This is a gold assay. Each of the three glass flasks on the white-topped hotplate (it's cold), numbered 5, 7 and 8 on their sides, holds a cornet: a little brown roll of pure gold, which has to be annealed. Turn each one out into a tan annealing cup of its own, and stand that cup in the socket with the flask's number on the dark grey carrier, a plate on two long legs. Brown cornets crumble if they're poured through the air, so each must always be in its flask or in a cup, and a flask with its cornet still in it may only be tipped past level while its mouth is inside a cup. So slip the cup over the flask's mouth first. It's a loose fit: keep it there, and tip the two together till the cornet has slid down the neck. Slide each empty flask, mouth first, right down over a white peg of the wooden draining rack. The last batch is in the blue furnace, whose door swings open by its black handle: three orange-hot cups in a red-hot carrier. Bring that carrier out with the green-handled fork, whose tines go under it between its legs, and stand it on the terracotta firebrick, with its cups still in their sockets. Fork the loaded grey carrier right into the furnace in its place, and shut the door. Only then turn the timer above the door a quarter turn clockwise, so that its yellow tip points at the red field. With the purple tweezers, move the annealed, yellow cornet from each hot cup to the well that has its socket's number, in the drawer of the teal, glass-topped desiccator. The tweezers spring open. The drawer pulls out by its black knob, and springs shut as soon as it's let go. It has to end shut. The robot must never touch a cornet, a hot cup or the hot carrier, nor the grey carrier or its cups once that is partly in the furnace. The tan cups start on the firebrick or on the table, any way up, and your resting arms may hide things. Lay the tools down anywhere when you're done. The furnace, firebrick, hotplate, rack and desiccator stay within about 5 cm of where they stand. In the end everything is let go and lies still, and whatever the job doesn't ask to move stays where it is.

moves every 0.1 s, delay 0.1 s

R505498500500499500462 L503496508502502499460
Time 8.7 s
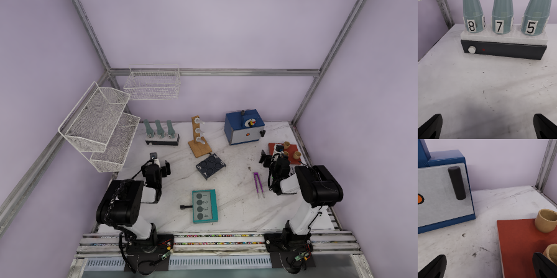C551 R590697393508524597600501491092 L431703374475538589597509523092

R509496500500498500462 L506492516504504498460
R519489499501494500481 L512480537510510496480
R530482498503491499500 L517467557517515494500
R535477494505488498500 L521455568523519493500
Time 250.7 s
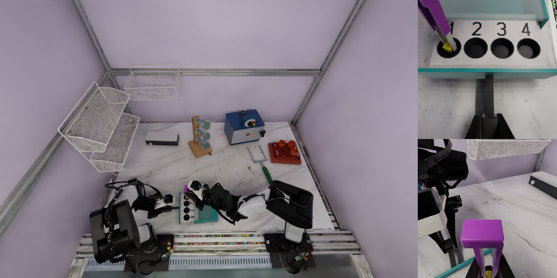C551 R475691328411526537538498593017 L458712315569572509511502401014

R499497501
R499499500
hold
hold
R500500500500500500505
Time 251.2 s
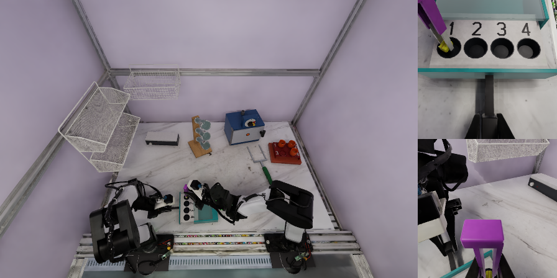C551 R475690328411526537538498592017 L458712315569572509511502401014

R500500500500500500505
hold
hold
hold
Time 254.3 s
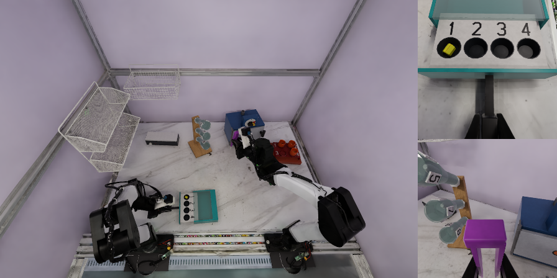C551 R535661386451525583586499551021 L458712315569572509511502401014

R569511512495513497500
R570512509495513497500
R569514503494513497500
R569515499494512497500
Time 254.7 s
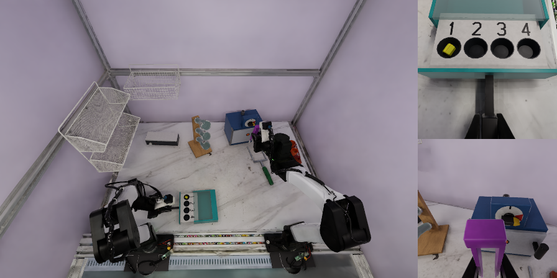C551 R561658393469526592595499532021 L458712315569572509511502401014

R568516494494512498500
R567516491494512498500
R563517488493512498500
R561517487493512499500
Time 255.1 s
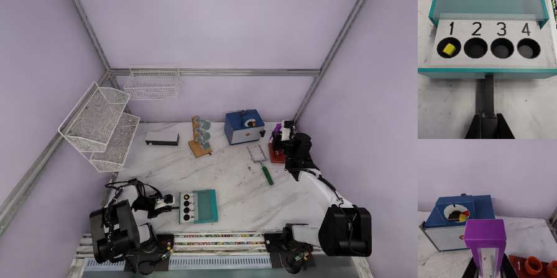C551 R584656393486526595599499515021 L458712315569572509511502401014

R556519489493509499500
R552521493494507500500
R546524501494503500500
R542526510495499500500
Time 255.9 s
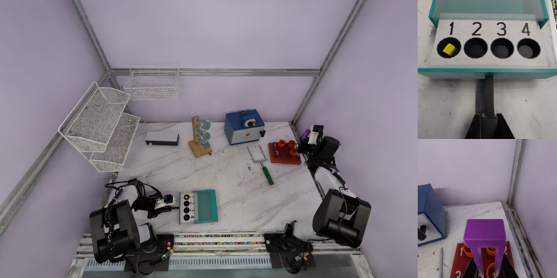C551 R623667393507535593600501492021 L458712315569572509511502401014

R502516508503493497500
R498517505502494498500
R497517503501495498500
R497518501500496499500
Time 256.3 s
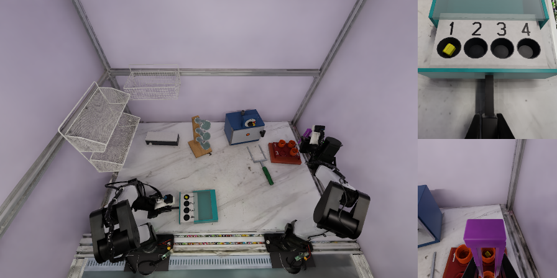C551 R626668396505531595600499495021 L458712315569572509511502401014

R497518500498497500500
R497518499498497500500
R497518499497497500500
R497519499497497500500
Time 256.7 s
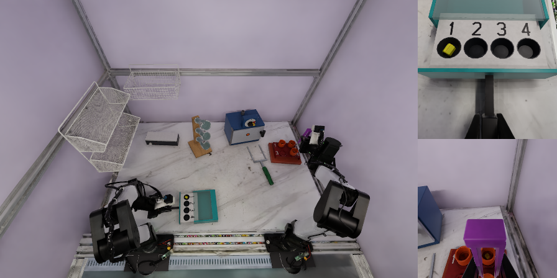C551 R625668396505530595600498495021 L458712315569572509511502401014

R498517499497497500500
R499511499
R500504499
R499499500
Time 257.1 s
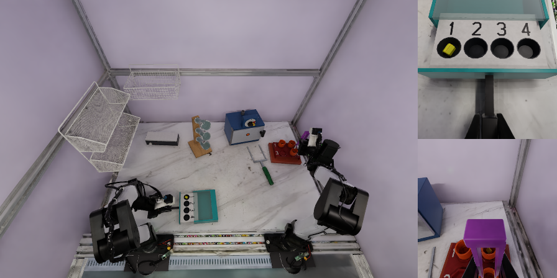C551 R625673396503533594600499498021 L458712315569572509511502401014

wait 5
R500501500
R500503500499499501500
R500505500499497501500
R500507500498497501500
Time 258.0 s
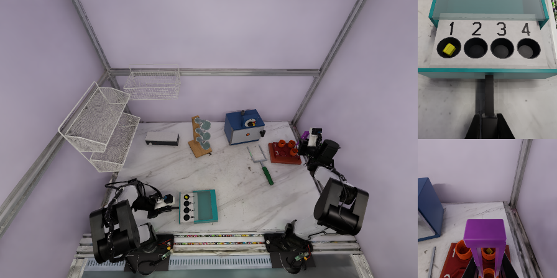C551 R625672396502532595600498499021 L458712315569572509511502401014

R501509500498496500500
R500512500498497500500
R500514500
R500516500
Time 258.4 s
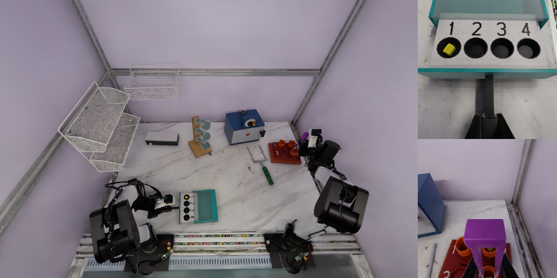C551 R625675395499534594600499502021 L458712315569572509511502401014

R500515500
R501510501
R501506501
R501505502
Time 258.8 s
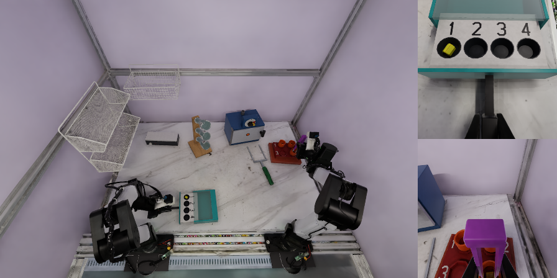C551 R624680395498535594600499502021 L458712315569572509511502401014

R501507501
R501508501
R501507501
R501507501
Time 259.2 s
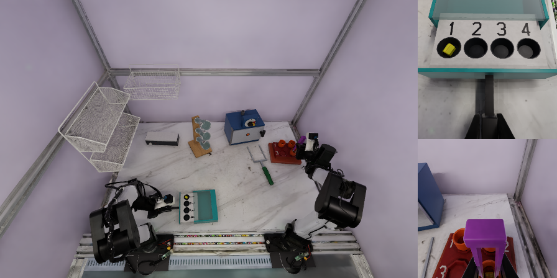C551 R624682395498535594600499503021 L458712315569572509511502401014

R501505501
R501503500
hold
hold
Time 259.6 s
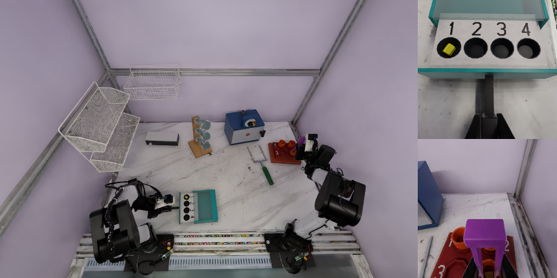C551 R624683395498535594600499503021 L458712315569572509511502401014

hold
hold
R501502500500500500494
R500502500500500500494
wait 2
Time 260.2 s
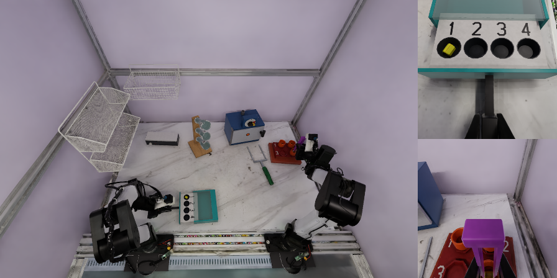C551 R625683395498534594600498503018 L458712315569572509511502401014

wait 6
R500498500
R500494501
R501485501
R501476502
R501466502
R500456501
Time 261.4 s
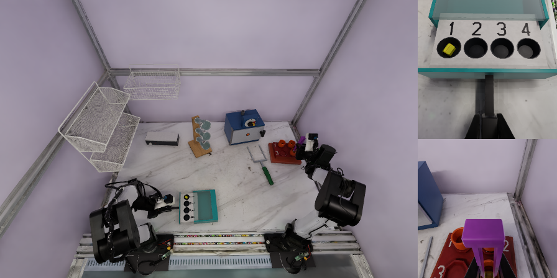C551 R625682396498536593600499503018 L458712315569572509511502401014

R491453503502498499500
R482457504502496499500
R462469508501493500500
R445477511501489500500
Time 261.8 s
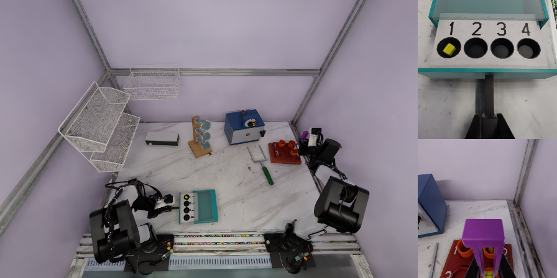C551 R623673396496535594600499504018 L458712315569572509511502401014

R431482512501487499500
R427483511502487499500
R426483507503487499500
R426484504503488500500
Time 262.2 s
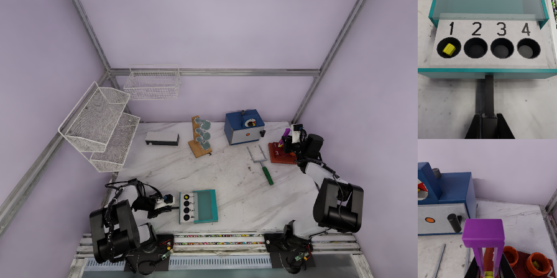C551 R602673400481536591598499520018 L458712315569572509511502401014

R427485498504488500500
R427485494504489501500
R427486489504489501500
R428484486505489502500
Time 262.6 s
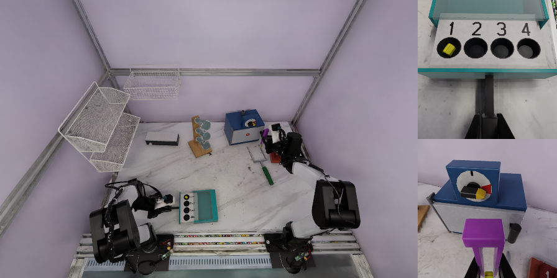C551 R572674399462538585591499541018 L458712315569572509511502401014

R430483482505489502500
R431482479505489502500
R433482474505489503500
R434483470505489503500
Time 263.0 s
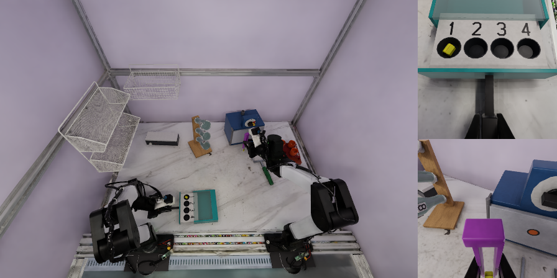C551 R546675391448538576582499557018 L458712315569572509511502401014

R436483465505489503500
R437482463505489504500
R440481459505489505500
R443481456505489505500
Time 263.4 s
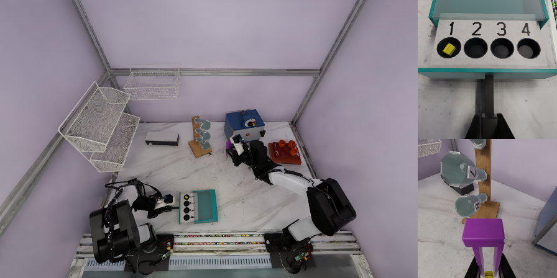C551 R523676378434538565570498571018 L458712315569572509511502401014

R446481452505489505500
R448480450505489506500
R452479447504489506500
R455479445504489506500
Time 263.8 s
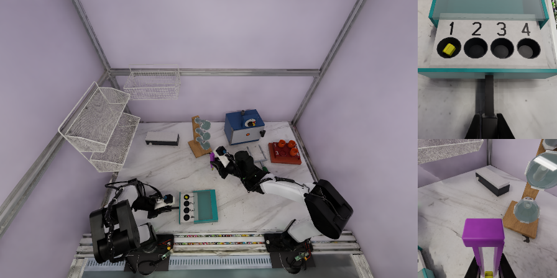C551 R503677359423537552556498583018 L458712315569572509511502401014

R458480442503489507500
R461480439503489507500
R466481437503489507500
R469480436502489507500
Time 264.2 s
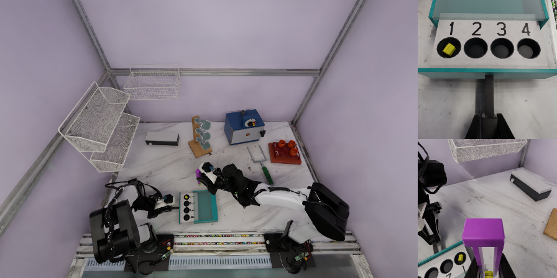C551 R488678337414536537539498592018 L458712315569572509511502401014

R474480436502489508500
R477480435501490508500
R483485446501492508500
R487490457501494508500
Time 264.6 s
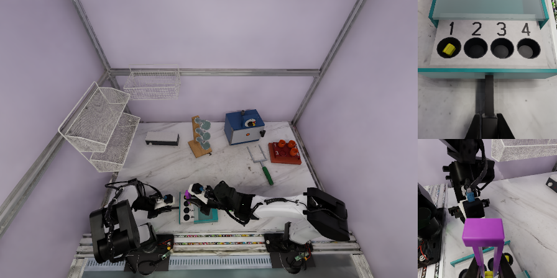C551 R479679313409535521522498598018 L458712315569572509511502401014

R493500477500499508500
R495510490500501506500
R497512499500503505500
R497507501500503506500
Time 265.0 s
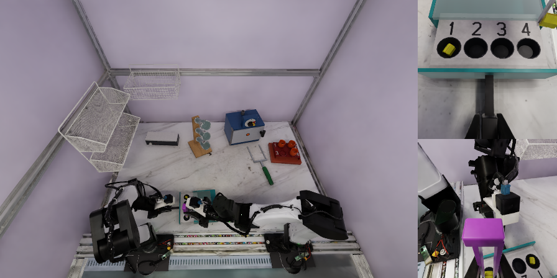C551 R478684304407534516516498599018 L458712315569572509511502401014

R496493501500503507500
R495486501500503508500
R495484501500503507500
R496486501500502506500
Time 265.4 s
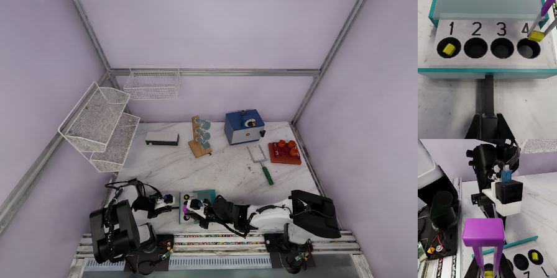C551 R478688304407534516516498599018 L458712315569572509511502401014

R497489501500502504500
R498490501499502504500
R498492500499502503500
R498492500500502503500
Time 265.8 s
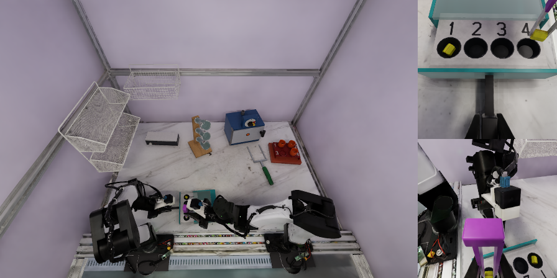C551 R477686304406531517517498598018 L458712315569572509511502401014

R499494501
R499495501
R500497501
R500497501
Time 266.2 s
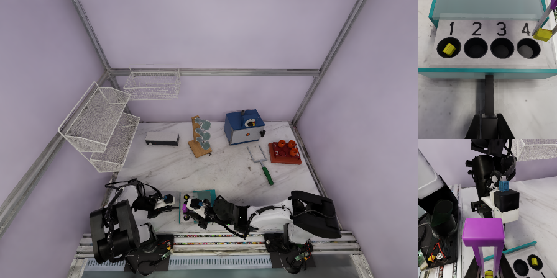C551 R477685304406529518519499598018 L458712315569572509511502401014

R500498500
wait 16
R500502500
R500504500
R501509501
R501513501500499501500
R502516501
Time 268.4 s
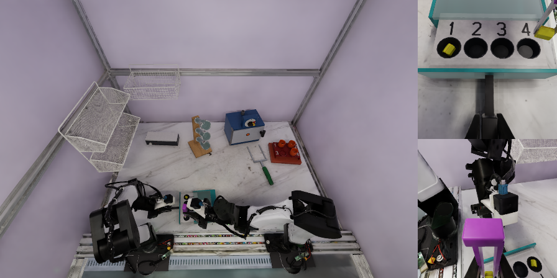C551 R477683304406527519519499598018 L458712315569572509511502401014

R502521500
R502522499
R502522499
R502522499
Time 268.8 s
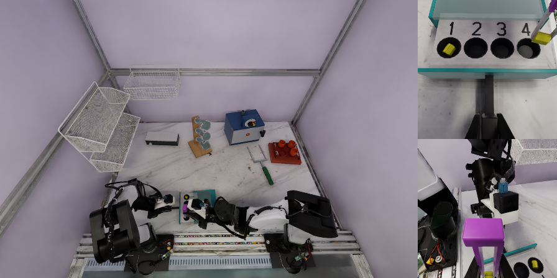C551 R477685304405526519519498598018 L458712315569572509511502401014

R502521499
R502518499
R502516499
R502515499499499497500
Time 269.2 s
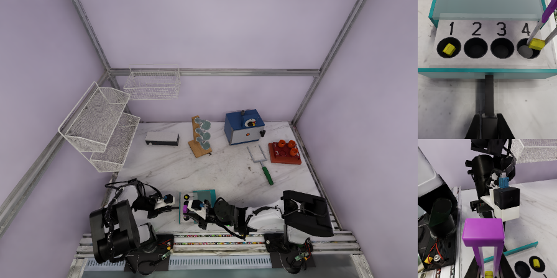C551 R476687304405525519519498598018 L458712315569572509511502401014

R502516499499499497500
R503517499499499496500
R503517499499499496500
R503515499499499496500
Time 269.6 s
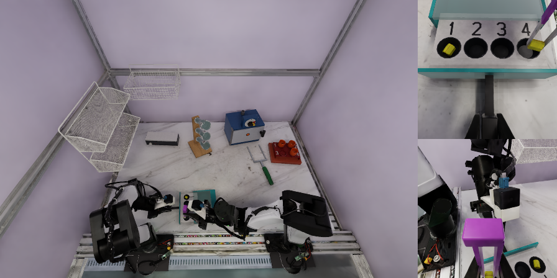C551 R477688304405525519519498598018 L458712315569572509511502401014

R501509500
R500503500
R500501501
hold
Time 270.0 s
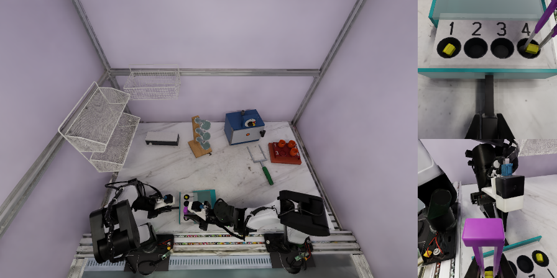C551 R477691304406528518518499598018 L458712315569572509511502401014

R500500501500501500504
hold
hold
hold
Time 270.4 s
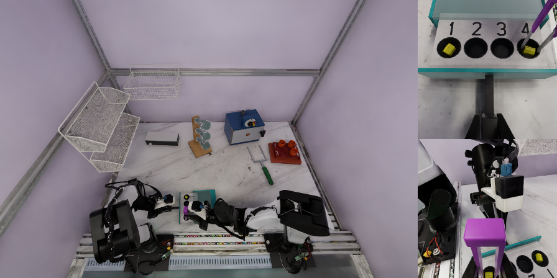C551 R477691304406528518518499598022 L458712315569572509511502401014

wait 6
R500496501
R499492501
R498481501
R497469501
R497455502
R498448502
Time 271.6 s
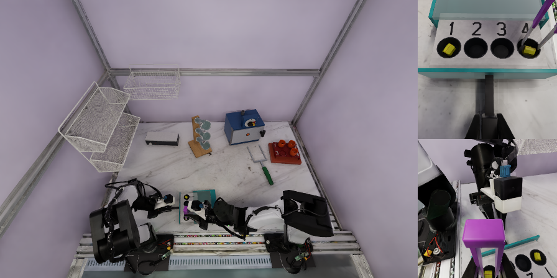C551 R477688304406529518519499598022 L458712315569572509511502401014

R503456512501502500500
R507467522500504498500
R514480543500507496500
R518486557500510495500
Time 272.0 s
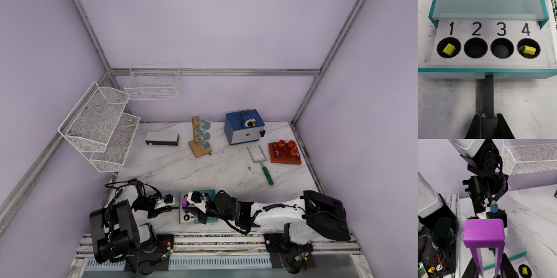C551 R477675307406525521521499598022 L458712315569572509511502401014

R524487566500511496500
R526486567501510498500
R531484565501509499500
R534482563501509499500
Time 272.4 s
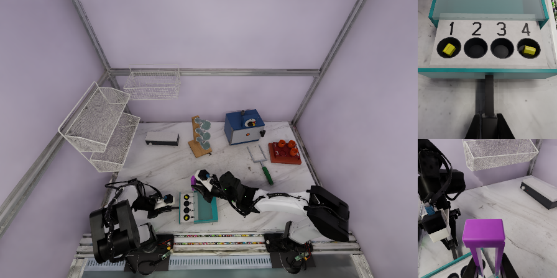C551 R486675334413531538540498592022 L458712315569572509511502401014

R538481560501509499500
R540481558501509500500
R545482554501508500500
R548482552501508500500
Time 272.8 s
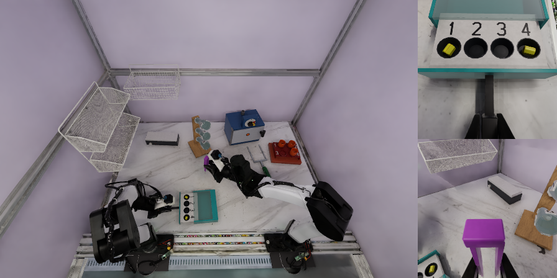C551 R500673357421532552555498584022 L458712315569572509511502401014

R552482549501508499500
R554482546501508499500
R557483541501508499500
R560484538500508500500
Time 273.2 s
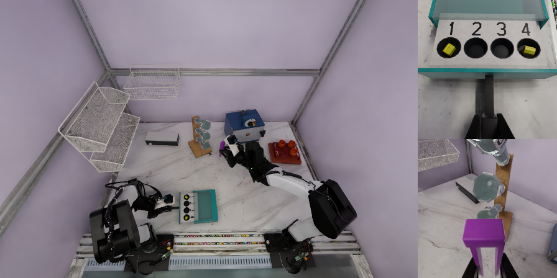C551 R520671377431533564568497574022 L458712315569572509511502401014

R563485533500508500500
R564484531500508500500
R566484526500508500500
R567484522500508500500
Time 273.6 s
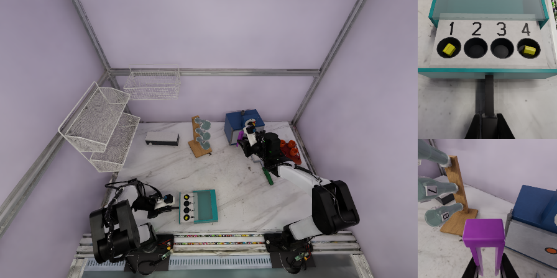C551 R540669390441534574578498563022 L458712315569572509511502401014

R569485517500508500500
R570486513500508500500
R571486508500508500500
R571486504500508500500
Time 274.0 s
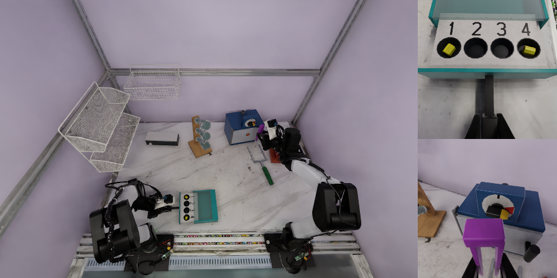C551 R567666399454533583587498549022 L458712315569572509511502401014

R571487499500508500500
R570487496499508501500
R564490497499506501500
R558492500499504501500
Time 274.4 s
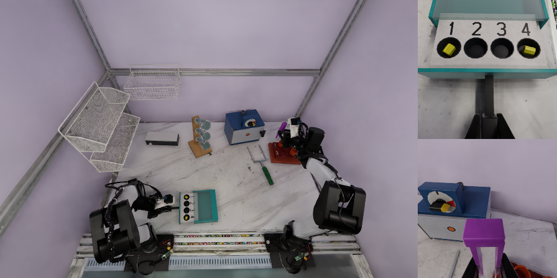C551 R598662401471533590595497532022 L458712315569572509511502401014

R548499507
R542504513499498501500
R536509518499496501500
R532511520500495501500
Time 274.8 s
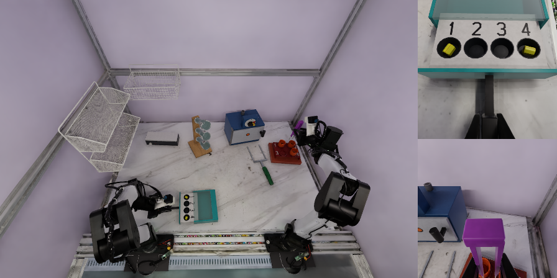C551 R617664405478533592597498525022 L458712315569572509511502401014

R521514515501495501500
R512515509501495500500
R502510503502495500500
R498504502503495499500
